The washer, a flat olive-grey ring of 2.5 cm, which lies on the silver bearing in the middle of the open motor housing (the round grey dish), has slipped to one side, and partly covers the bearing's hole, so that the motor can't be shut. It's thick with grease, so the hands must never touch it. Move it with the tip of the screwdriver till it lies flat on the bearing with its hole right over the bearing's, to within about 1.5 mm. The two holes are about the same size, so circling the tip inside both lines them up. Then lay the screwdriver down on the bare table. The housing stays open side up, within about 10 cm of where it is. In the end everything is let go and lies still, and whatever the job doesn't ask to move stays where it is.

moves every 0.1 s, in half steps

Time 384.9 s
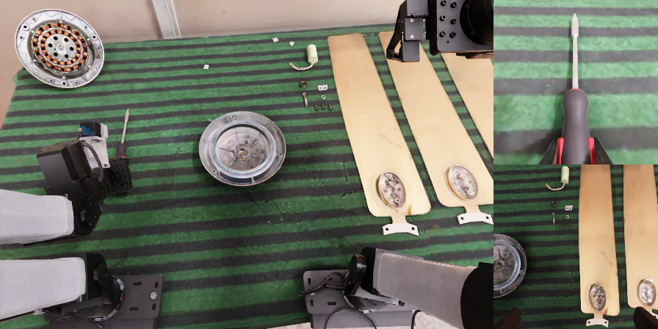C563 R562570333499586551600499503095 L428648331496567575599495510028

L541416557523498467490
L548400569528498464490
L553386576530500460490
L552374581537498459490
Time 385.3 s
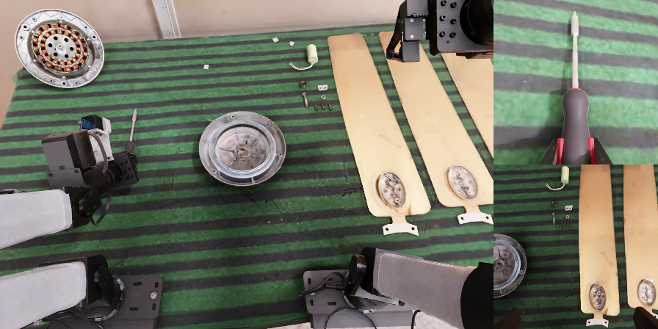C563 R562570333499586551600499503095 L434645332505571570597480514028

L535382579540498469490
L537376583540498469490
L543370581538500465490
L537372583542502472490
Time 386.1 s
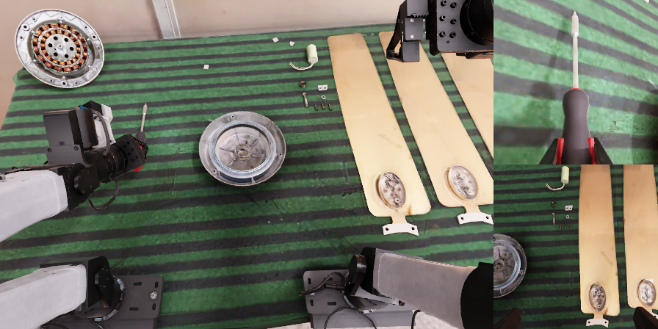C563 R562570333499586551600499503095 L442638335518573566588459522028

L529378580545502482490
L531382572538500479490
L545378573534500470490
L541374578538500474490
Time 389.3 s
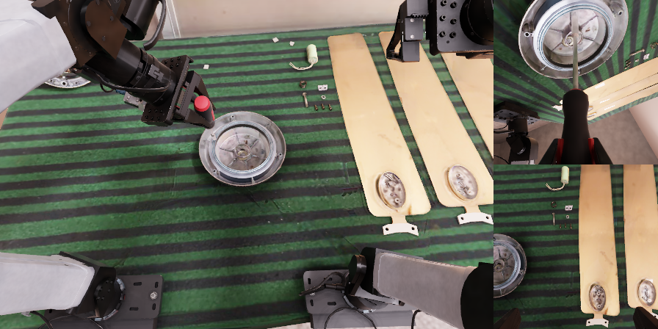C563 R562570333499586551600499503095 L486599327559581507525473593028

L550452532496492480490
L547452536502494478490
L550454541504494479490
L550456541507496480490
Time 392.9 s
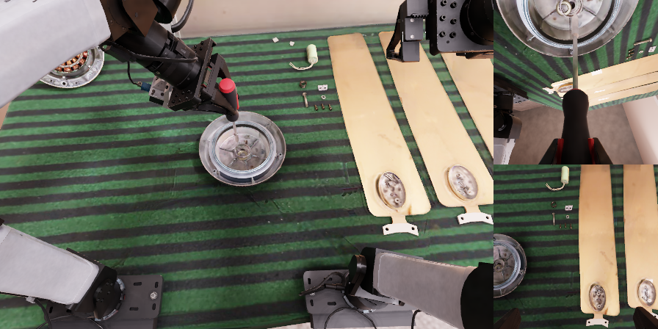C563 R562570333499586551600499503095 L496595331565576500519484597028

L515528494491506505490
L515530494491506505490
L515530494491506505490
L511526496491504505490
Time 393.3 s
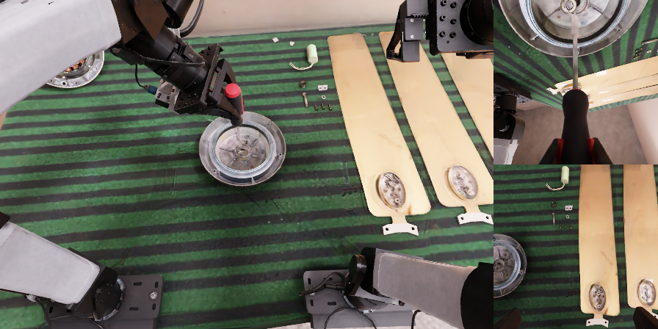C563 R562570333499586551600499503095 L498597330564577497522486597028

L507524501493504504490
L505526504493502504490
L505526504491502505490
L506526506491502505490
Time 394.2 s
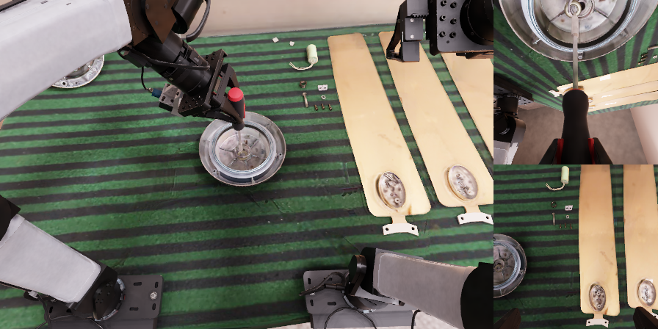C563 R562570333499586551600499503095 L498600330563577494522489597028

L504510503
L503510501
L502506499
hold
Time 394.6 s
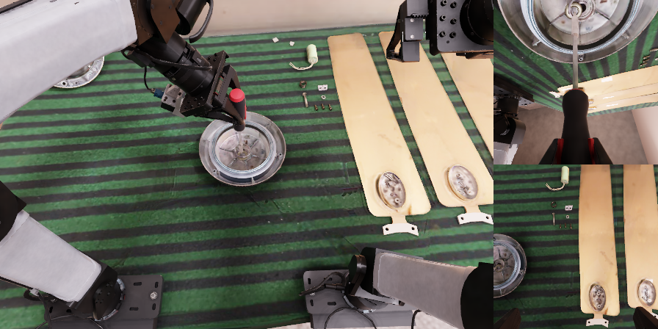C563 R562570333499586551600499503095 L499601330562578493523491597028

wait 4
L500504500
L501506502
L502508503498500501490
L502512503
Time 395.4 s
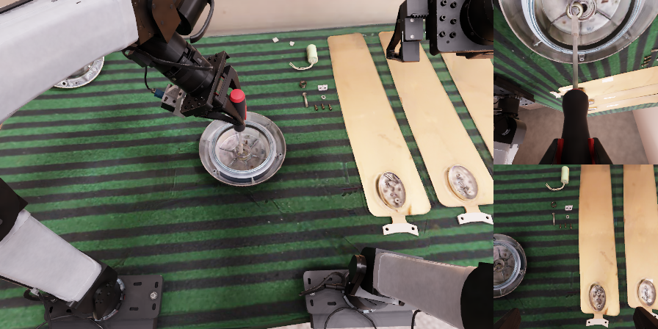C563 R562570333499586551600499503095 L499602330562578492523492597028

L502512503
L505508504498500501490
L505508504
L505510504
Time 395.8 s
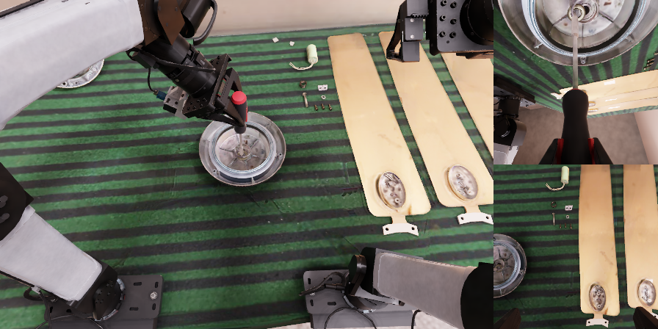C563 R562570333499586551600499503095 L499603331561578491524493597028

L502506503
L502506503
L501504506
L500504509
L500504512
L501504513
L498504513500498500490
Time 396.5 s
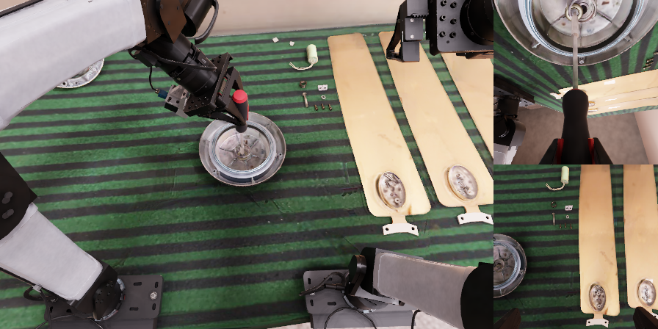C563 R562570333499586551600499503095 L500603331562578490524493597028

L496504514
L496504514
L497504511500496500490
L495504512
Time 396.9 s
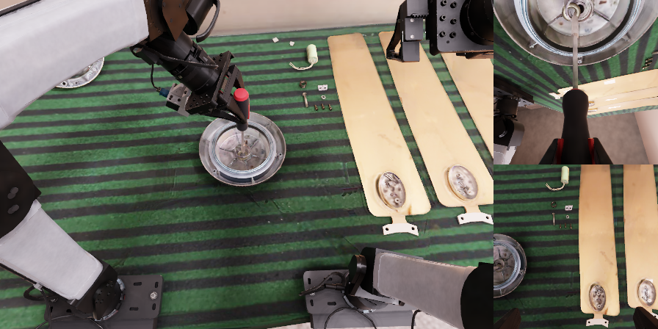C563 R562570333499586551600499503095 L500603332562578490524493597028

L493504513
L494504515
L494504517
L495504516
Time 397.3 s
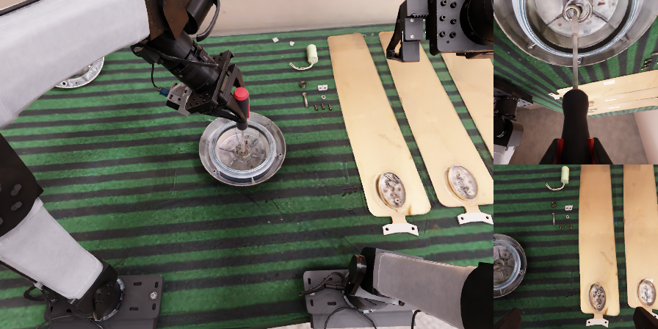C563 R562570333499586551600499503095 L500604333561578490524494597028

L493502513
L494500510
L493498508
L493498508
L493498508
L495498507
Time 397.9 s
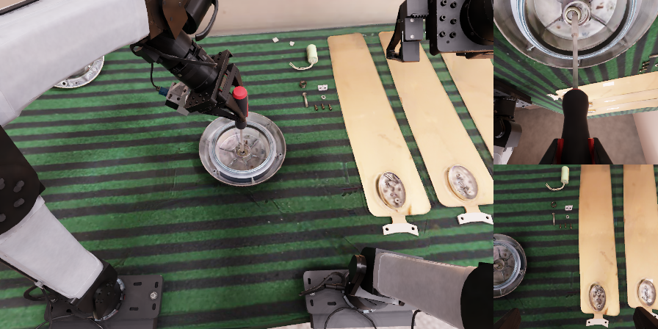C563 R562570333499586551600499503095 L499604334561578491523494597028

L498498505
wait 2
L502500503
L504502503
L504506503
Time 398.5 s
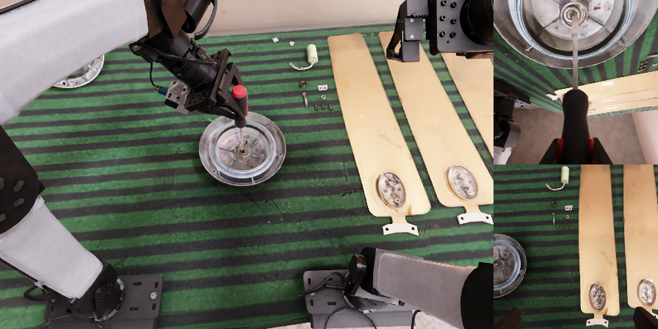C563 R562570333499586551600499503095 L499604335562578491522493597028

L505508502
L504510500497500502490
L505512497
L503512498
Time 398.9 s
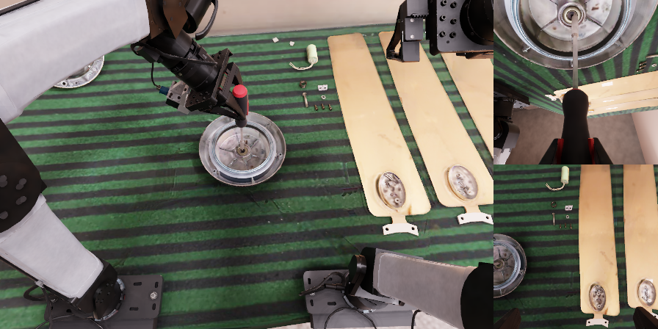C563 R562570333499586551600499503095 L500605335562578491522493597028

L503508498
L503504498
L503504496
L503504496
L502504499
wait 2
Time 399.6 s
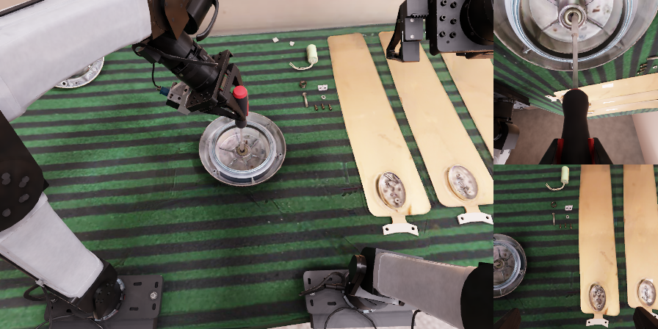C563 R562570333499586551600499503095 L500605335561578491522494597028

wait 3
L502502499
L503504501
L501508502498500501490
L501510502
L497508504
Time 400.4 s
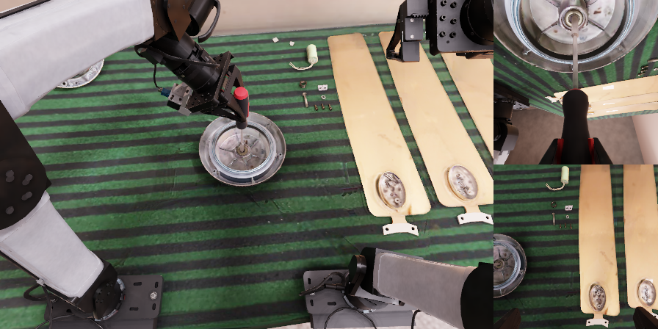C563 R562570333499586551600499503095 L500606335561579490522495597028

L494504506498498501490
L490502508
L490504510500496500490
L496502505
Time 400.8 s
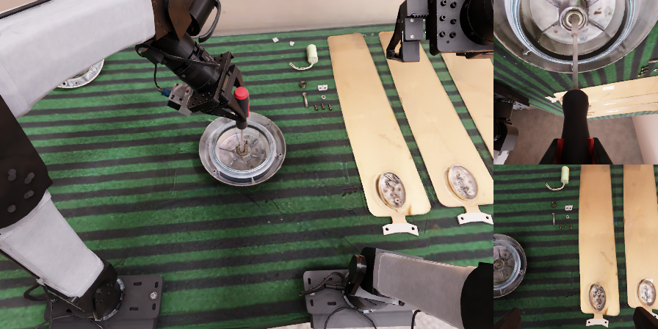C563 R562570333499586551600499503095 L500607336561579490522495597028

L498502501500500500490
L500504500
L503504496500502500490
L504502495
L504504495500504500490
L508502493
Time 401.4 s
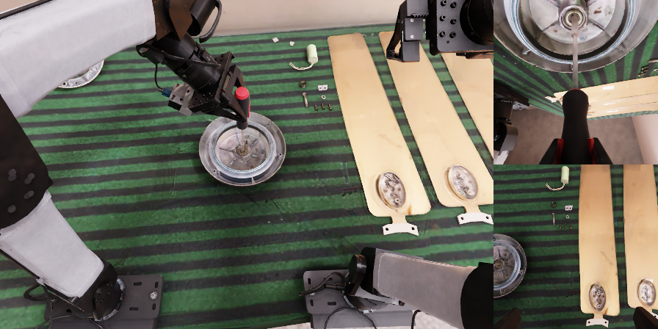C563 R562570333499586551600499503095 L500607335561579490522495597028

L509502491
L502502495
L494504497
L489502497498498501490
L486502499
L488502500
L494504501
L495502503
L497502506
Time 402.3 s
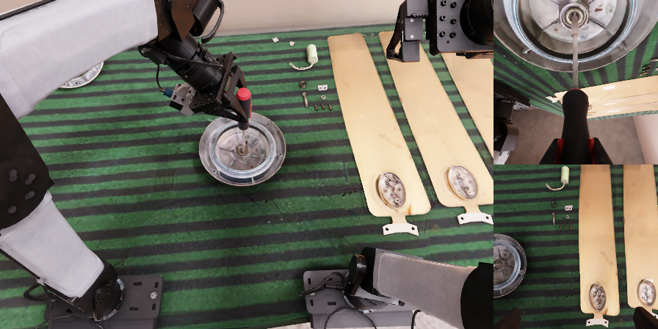C563 R562570333499586551600499503095 L501607335560579490523495597028

L499502507500500500490
L500504509
L500502509
L499502507
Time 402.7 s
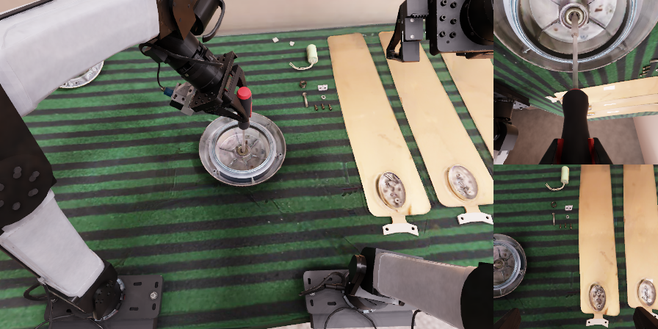C563 R562570333499586551600499503095 L501607335560579489522496597028

L499502507
L499504507
L497496502503500498490
L495488498505500497490
L492482493507500496490
L490474490509500495490
L488464486512500493490
L488454482514500492490
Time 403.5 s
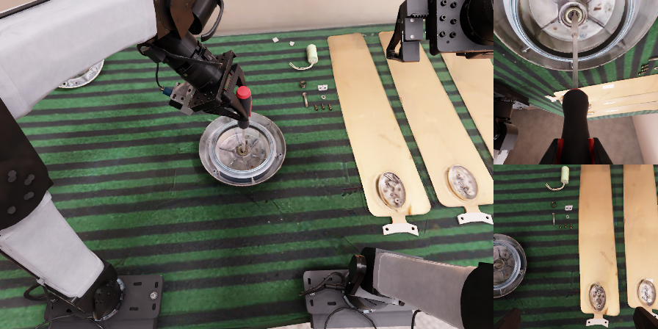C563 R562570333499586551600499503095 L501605335561579491522494597028

L486448478516500491490
L485450477514500492490
L487466480509500495490
L489478485505502497490
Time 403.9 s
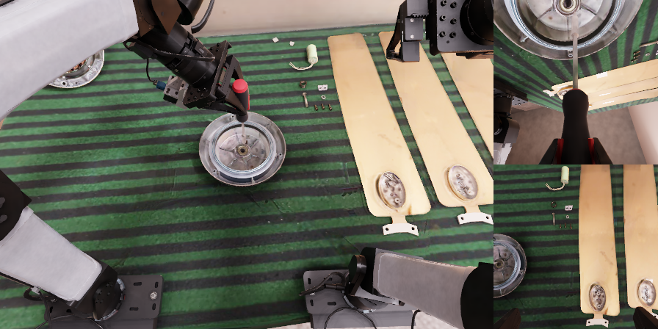C563 R562570333499586551600499503095 L500599334563577496522487597028

L490490487
L490492487
L490492487
L490492487
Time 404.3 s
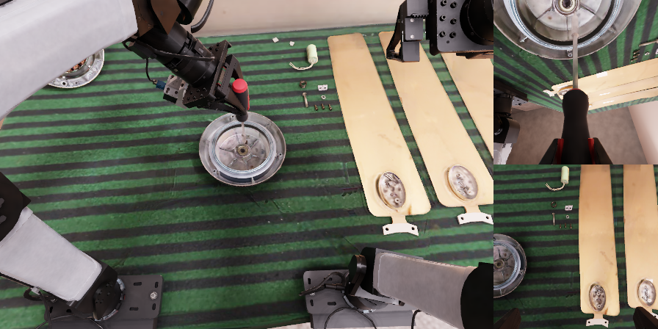C563 R562570333499586551600499503095 L500599334563577496522486597028

L490492487
L494492490
L498494492
L500500496
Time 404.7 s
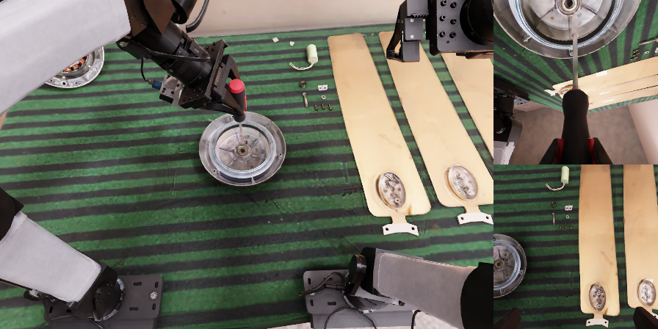C563 R562570333499586551600499503095 L499598332563577497522486596028

hold
hold
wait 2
L503504501
L504508503498500501490
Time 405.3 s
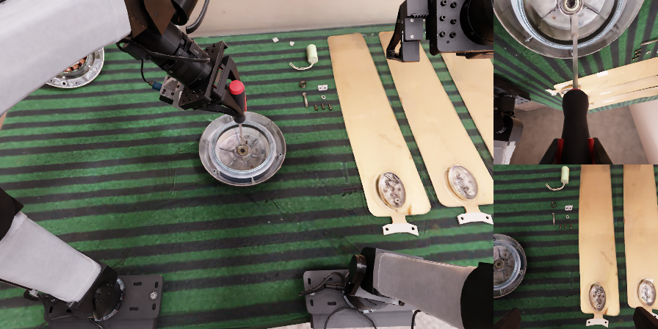C563 R562570333499586551600499503095 L499598332564577496523486596028

L504512503497500502490
L506516506497500502490
L506518506495500503490
L505522509495500503490
L506524510493500504490
L506526510492500502490
L506522510493500504490
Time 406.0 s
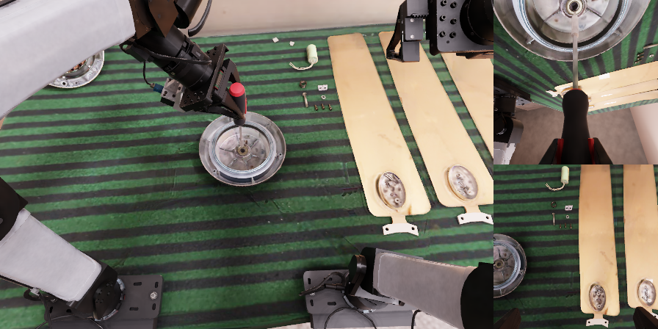C563 R562570333499586551600499503095 L499600332563578494523489597028

L507516508
L505512509
L505510509
L505510509
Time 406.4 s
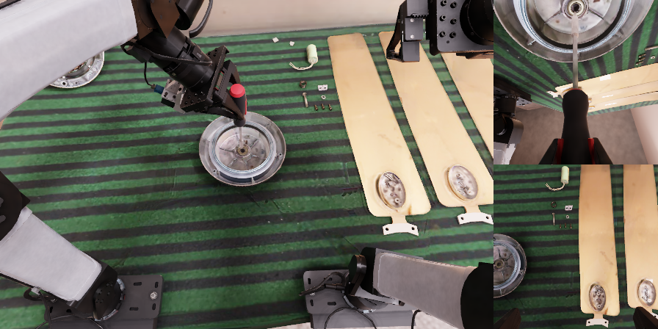C563 R562570333499586551600499503095 L499601332563578494523489597028

L505510509
L505508509
L503502505
L502498503
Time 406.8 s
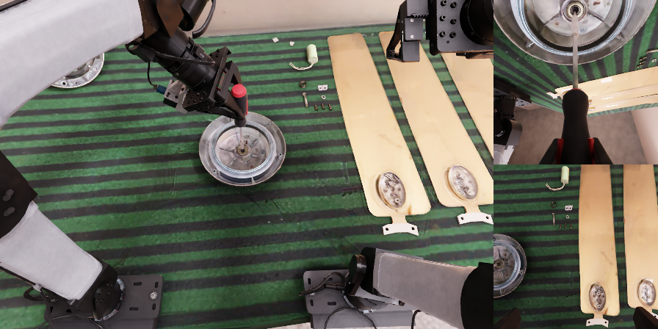C563 R562570333499586551600499503095 L499602333562578493523491597028

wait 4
L499506503
L499508503498498501490
L500512504
L501516506497498502490
L501518506
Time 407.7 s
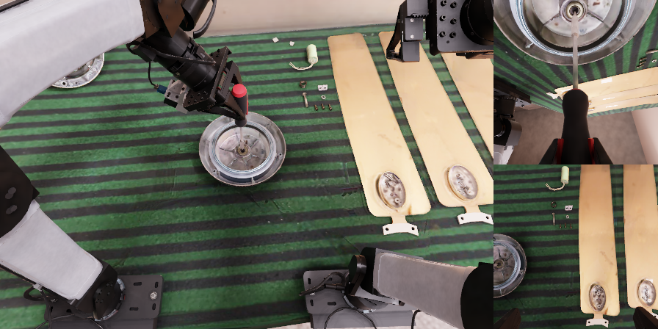C563 R562570333499586551600499503095 L499603334562578492523492597028

L502518508497498502490
L502516508
L503514510498500501490
L503512510
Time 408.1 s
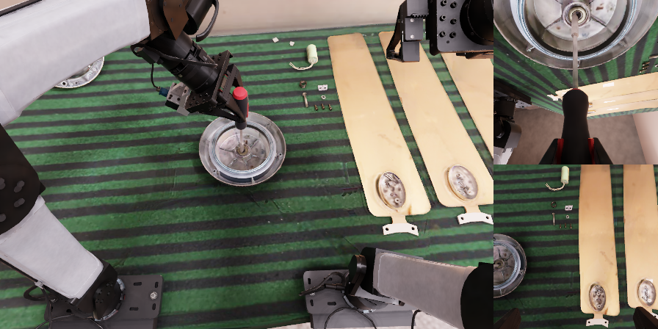C563 R562570333499586551600499503095 L500605334561579490523494597028

L503512510498500501490
L502510508
L503510510
L501506506500498500490
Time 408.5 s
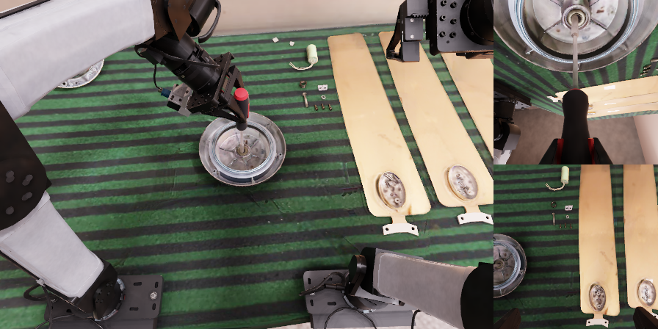C563 R562570333499586551600499503095 L500606335561579489523496597028

L499504503
L498502501
L497502499
hold
L497502499
L497502499
L497502499
L497504499
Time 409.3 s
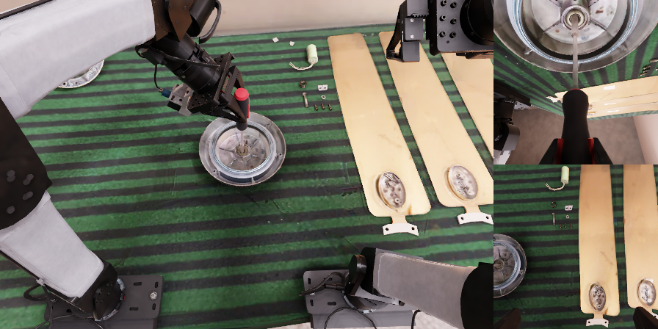C563 R562570333499586551600499503095 L500607335561579490523495597028

L496502497
L496502497
hold
hold
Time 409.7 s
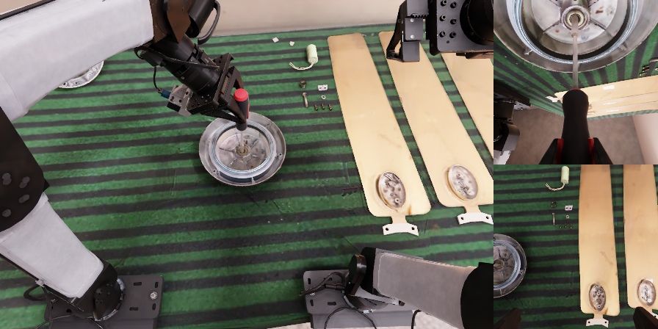C563 R562570333499586551600499503095 L500607335561578490522495597028

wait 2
L499498498
L499492498
L499488498502500499490
L498484497504500500490
L500478496
L500474496506502499490
L498464492509502495490
L498456488510502494490
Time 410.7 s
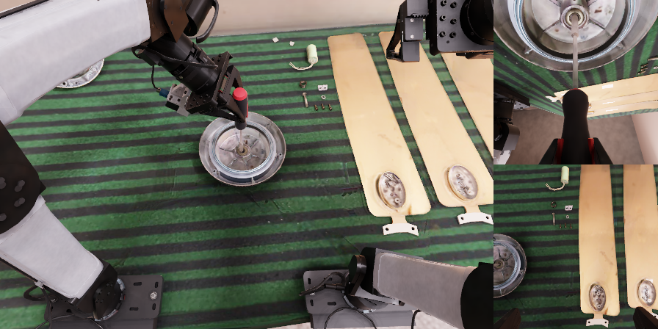C563 R562570333499586551600499503095 L499605334561579492522493597028

L496450484512502493490
L495448482512502493490
L497464486509502495490
L500478491
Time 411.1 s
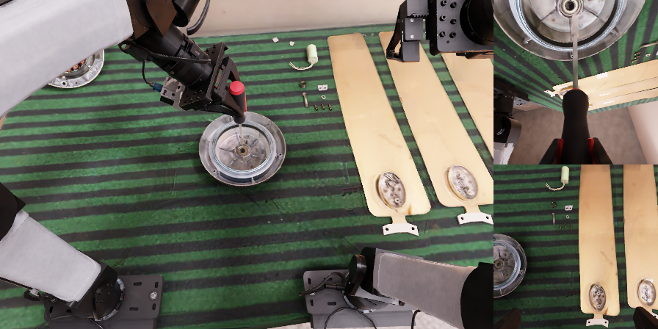C563 R562570333499586551600499503095 L499599333563577496522487597028

L502490495
L502492495
L502492495
L503490496
L503490496
L501490497
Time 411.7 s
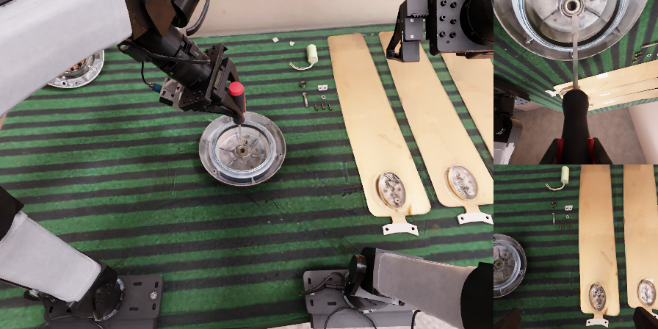C563 R562570333499586551600499503095 L498599332563577496522487597028

L502490499
L502490499
L503492501
L504494503
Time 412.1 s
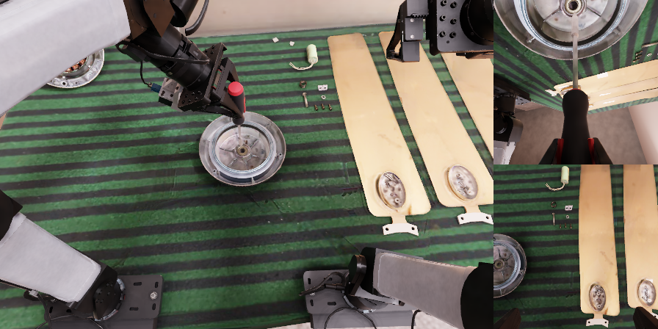C563 R562570333499586551600499503095 L498598332563577496522487597028

L504494503
L504494503
L504496503
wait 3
L496492500506500499490
L490486499512502498490
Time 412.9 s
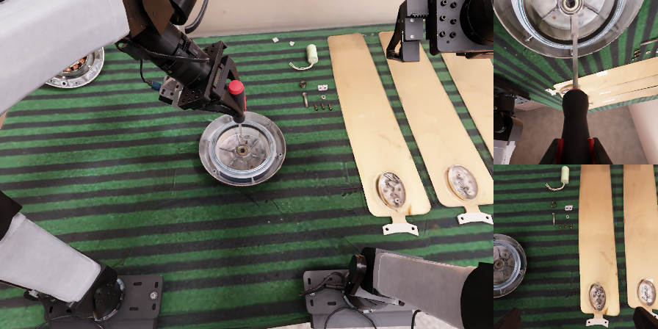C563 R562570333499586551600499503095 L498597332564577497522485596028

L481476499526504497490
L472474499537506496490
L462482505545506498490
L458490514549506502490
